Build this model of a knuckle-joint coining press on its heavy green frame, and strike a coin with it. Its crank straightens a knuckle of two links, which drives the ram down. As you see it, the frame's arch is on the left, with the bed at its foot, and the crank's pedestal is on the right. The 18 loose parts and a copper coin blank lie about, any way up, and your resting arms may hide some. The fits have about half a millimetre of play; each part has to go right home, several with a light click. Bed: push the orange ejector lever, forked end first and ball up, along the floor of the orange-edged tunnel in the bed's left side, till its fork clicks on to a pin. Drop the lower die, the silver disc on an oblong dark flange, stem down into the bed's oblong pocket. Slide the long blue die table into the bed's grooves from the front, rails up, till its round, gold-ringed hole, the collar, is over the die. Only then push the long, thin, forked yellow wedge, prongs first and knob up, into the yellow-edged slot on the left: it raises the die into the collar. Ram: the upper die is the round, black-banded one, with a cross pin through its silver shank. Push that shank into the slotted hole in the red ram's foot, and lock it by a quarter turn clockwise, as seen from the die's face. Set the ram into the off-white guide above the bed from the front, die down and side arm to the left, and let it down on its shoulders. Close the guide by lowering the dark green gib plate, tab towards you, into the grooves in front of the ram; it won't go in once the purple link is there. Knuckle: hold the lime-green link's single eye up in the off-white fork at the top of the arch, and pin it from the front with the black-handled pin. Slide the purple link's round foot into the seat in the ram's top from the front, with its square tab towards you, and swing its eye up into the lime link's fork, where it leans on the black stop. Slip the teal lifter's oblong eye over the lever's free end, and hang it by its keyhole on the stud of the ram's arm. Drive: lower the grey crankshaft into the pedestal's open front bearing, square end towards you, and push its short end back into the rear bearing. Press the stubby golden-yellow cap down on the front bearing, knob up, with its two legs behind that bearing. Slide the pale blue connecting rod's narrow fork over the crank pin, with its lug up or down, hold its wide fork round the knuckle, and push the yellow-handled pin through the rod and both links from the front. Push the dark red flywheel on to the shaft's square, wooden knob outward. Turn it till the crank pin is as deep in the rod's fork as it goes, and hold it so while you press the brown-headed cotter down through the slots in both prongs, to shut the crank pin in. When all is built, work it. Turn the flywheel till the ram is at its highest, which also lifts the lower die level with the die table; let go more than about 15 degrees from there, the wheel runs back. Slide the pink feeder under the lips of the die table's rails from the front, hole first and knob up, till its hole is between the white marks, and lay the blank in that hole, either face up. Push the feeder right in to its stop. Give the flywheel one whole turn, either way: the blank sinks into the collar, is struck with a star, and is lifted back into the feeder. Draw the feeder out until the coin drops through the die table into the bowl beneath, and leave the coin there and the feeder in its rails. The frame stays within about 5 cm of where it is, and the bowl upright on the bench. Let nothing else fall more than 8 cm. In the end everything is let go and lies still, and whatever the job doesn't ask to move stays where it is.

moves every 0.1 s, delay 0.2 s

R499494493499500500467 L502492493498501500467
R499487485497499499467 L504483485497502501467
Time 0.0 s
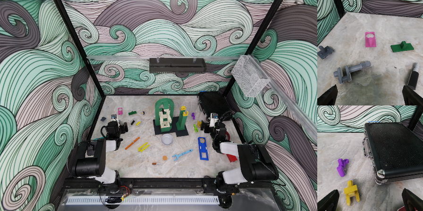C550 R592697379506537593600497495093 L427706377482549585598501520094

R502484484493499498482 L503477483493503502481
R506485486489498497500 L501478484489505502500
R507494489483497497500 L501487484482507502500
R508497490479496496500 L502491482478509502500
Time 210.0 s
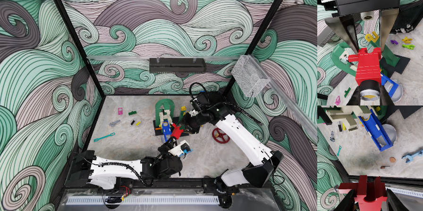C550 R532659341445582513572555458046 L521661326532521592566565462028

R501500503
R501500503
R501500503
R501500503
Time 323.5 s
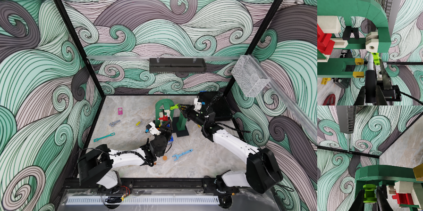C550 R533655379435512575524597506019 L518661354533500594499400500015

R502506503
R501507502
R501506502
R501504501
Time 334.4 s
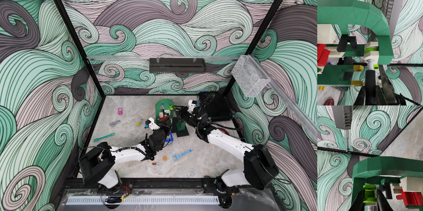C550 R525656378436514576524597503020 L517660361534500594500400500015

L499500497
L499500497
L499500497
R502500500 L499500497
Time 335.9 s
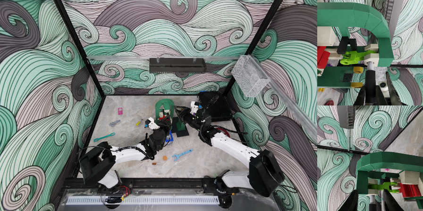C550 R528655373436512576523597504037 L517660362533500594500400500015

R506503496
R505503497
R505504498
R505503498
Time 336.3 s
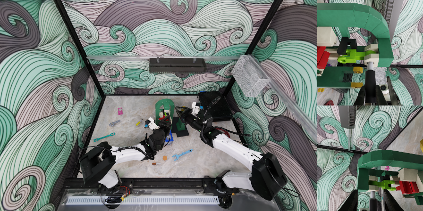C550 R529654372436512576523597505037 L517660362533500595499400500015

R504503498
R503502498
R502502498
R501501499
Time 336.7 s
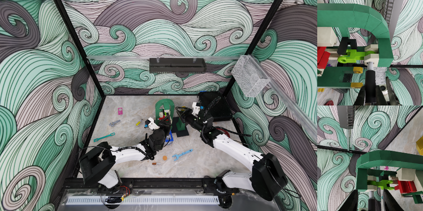C550 R530655372436513576524597503037 L517660361532500595499400500015

hold
hold
hold
hold
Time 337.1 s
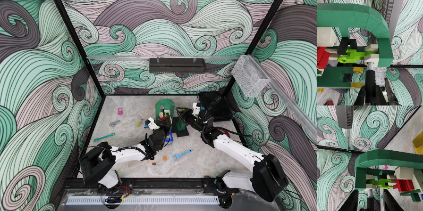C550 R530655371436514575524597502037 L517660361532500595499400500015

L500500502
L500500504500502500500
L501500505500503500500
L501500507500504500500
L501500508500504500500
L502500509500504500500
L502500510500504500500
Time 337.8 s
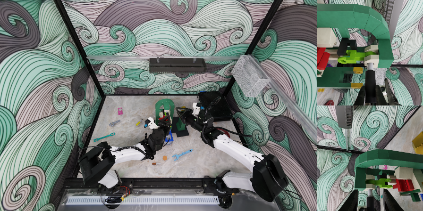C550 R530655371436514575524597503037 L516660362534500594499400500015

L502500510500505500500
L501500510500503500500
L499500511
L499500510500501500500
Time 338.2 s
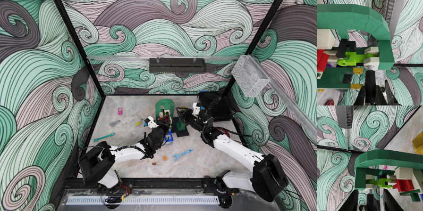C550 R530655371436514575524597503037 L516660363536500593499400500015

L497500511500500500500
L496500511500498500500
L494500512
L494500512
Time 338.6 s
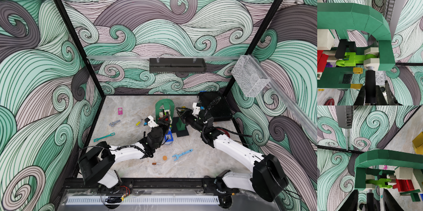C550 R530655371436514575524597503037 L516660364537500593499400500015

L494500511
L494500511
L495500511
L494500511
L494500511
L495500511
L495500511500497500500
L494500511500497500500
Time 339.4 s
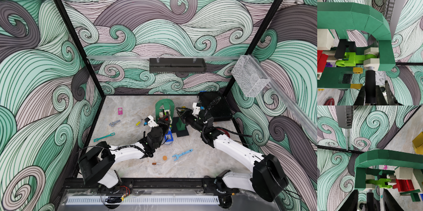C550 R530655371436514575524597503037 L516660364537500593499400500015

L494500510500497500500
L494500510500496500500
L494500510500496500500
L494500509500496500500
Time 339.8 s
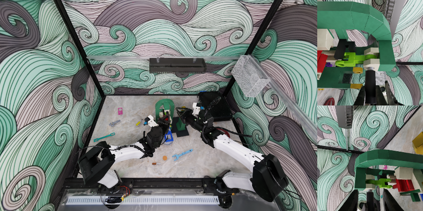C550 R530655371436514575524597503037 L516660364538500592499400500015

L495500508500496500500
L495500505500496500500
L495500504500497500500
L495500504500497500500
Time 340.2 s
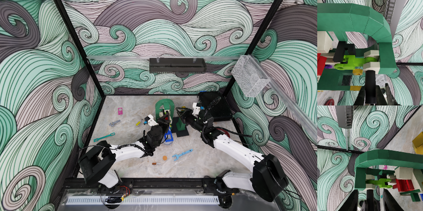C550 R530655371436514575524597503037 L516660365538500593499400500015

L495500504500497500500
L495500504500496500500
L495500504500496500500
L495500504500497500500
L495500504500496500500
L495500504500496500500
L495500504500496500500
L498500502500498500500
L500500500500499500500
L502501499500500500500
L502501499
hold
L501501499500500500520
L501501499500500500520
L506500496500502500513
L515497489501507499500
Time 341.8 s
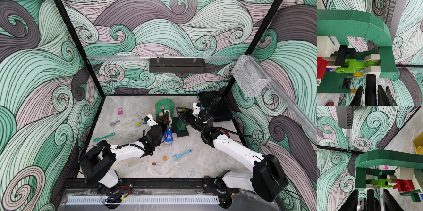C550 R530655371436514576524597503037 L512661368532501595500400501034

L515497489501507499500
L513497491501507499500
L509497494501505499500
L505497497501503499500
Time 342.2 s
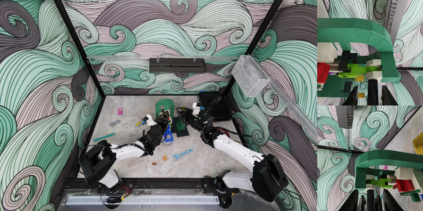C550 R530655371436514576524597503037 L514661367534501594500400501034

L503497498
L502497499
L501497499
L500498500
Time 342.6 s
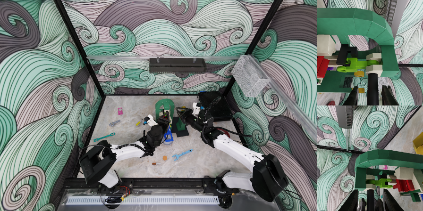C550 R530655371436514576524597503037 L516661366536501593500400501034

hold
hold
hold
hold
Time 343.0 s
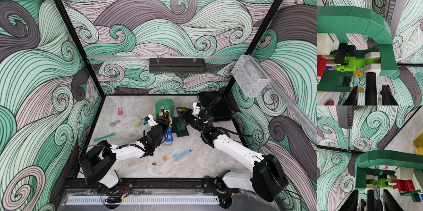C550 R530655371436514576524597503037 L516660366537500593499400500034

hold
R509496498500501496500 L498500498
R517491496499501492500 L498500496
R523487503498500485500 L496500493
R524488511496500480500 L494500490
R522501518491499475500 L491501487
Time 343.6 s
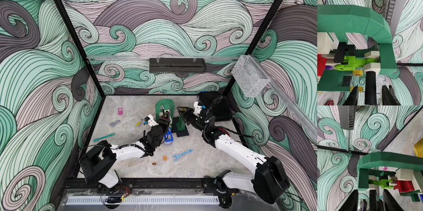C550 R534650372438514577528596505037 L516660365537500593499400500035

R521518520486498471500 L489499485
R522538521481499470500 L487499483
R523547519479499470500 L486499483
R525552516478500471500 L480502485500497506500
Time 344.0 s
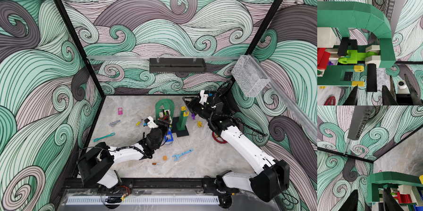C550 R541640381444526578547588505037 L516660361539500592499400500035

R526551514478500471500 L476504487500496511500
R529552513478500472500 L470509498499495519500
R531554512478500472500 L469514508498494525500
R534556512478499473500 L469520516497494530500
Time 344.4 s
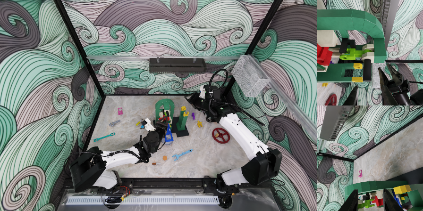C550 R547647388453549573567574493037 L511658356538499593504400498035

R536557511478498473500 L469523520496495532500
R528547504482498480500 L479517513497498524500
R526547503483496481500 L481511510497500522500
R525548504483494482500 L481507510497500521500
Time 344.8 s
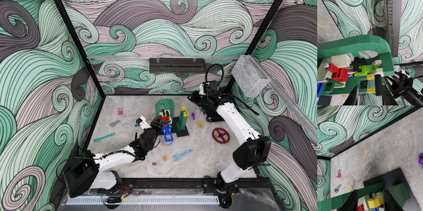C550 R555657396466568565582556485037 L502663362530511595530404501035

R523543506485494484500 L480504511498500519500
R524550506484494482500 L478504511497500520500
R522555503483494481500 L476507511496500521500
R518549501485495483500 L478506509496500519500
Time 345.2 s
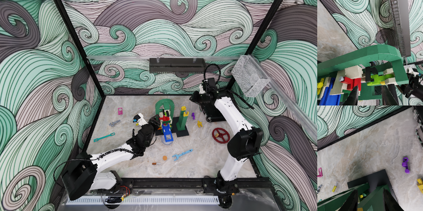C550 R561665400472578556589542485037 L497666365527518595546411503035

R518553500484495481500 L475507508495501521500
R518555498484495479500 L472508507494501523500
R515546497486496482500 L475506506495501519500
R515551495485496481500 L473507504494502519500
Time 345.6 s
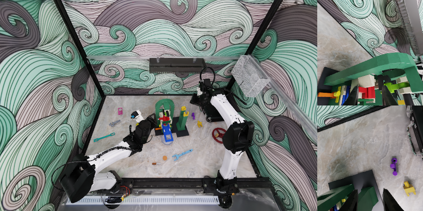C550 R564676404482586548596527487037 L490668369523526594562422507035

R517553494485496480500 L470509503492503521500
R514546494487497482500 L473507502493502518500
R512550492486496482500 L470506500492503519500
R510552492486496482500 L467509498491504522500
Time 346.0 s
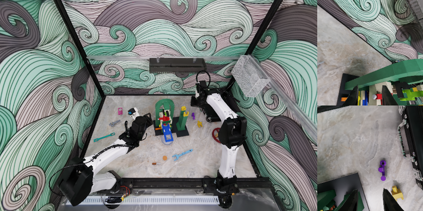C550 R568688406495591541599511489037 L481670371517535592575435511035

R508542492489497486500 L472507498492503517500
R508542491490498488500 L469507495491504518500
R508540492491498490500 L466509492489505520500
R507536491492499492500 L457509488487506522500
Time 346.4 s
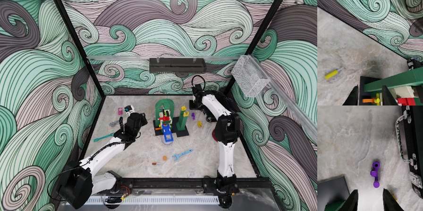C550 R570697407504593536600499492037 L473672372513544589586450512035

R505534489491499494500 L453509485485507523500
R504529486491500495500 L456511478483509522500
R503523487492500496500 L457512473481510521500
R503523487492500496500 L470511475485509516500
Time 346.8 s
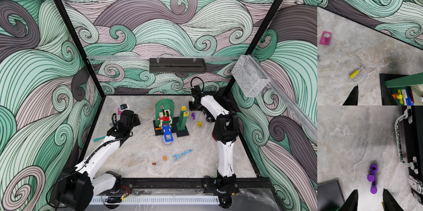C550 R570700408506593536600496493037 L459674370506556582594470514035

R503523486491500496500 L472510471484510514500
R503521487492500496500 L472510468483511513500
R502515489493500497500 L473506471485509511500
R501508491496500498500 L474504466485510510500
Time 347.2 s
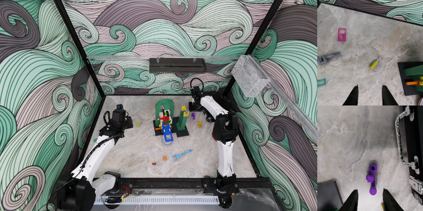C550 R571704407508594533600493493037 L449676364503569573599486509035

R501501495 L477505460484512509500
R501499498 L478504461485511507500
R500496500 L482503461485511506500
R500496501 L489503462486511504500
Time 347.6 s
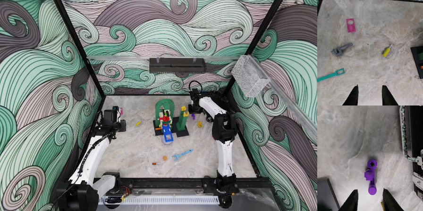C550 R571707405510595528599491494037 L439677356500577564600497503035

R500496501 L492503464488509502500
R500496501 L494502467489508501500
R500496501 L497501476492506500500
R500496501 L498500479494505500500
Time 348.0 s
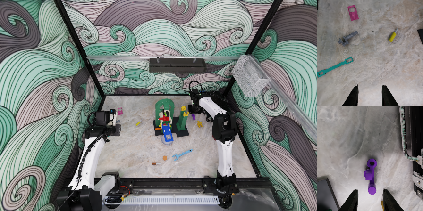C550 R571707405510595528599491494037 L435677348502583555600501495035

R500496501 L499500481495504500500
R500496501 L498499480495503499500
R500496501 L498499481495502499500
R500496501 L498498482495502499500
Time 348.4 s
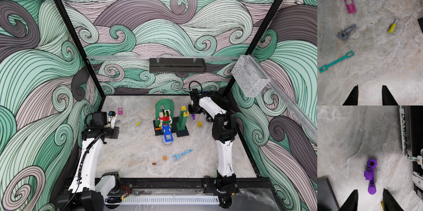C550 R571707405510595528599491494037 L435678345504586551599502490035

R500496501 L499498482495502499500
R500496501 L500498483496502499500
R500496501 L500498486497501498500
R500496501 L501498488498500498500
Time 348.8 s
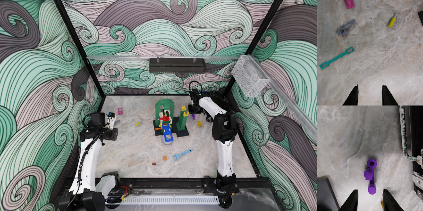C550 R571707405510595528599491494037 L434678342505587548599502487035

R500497501 L501498490
R500498501 L501498491
L501498492
L501498492
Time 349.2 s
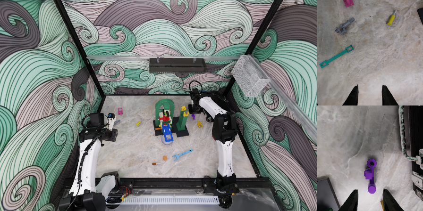C550 R571706405510595529599491494037 L434677341505587548599502486035

L501498493
L501499495
L500500498
hold
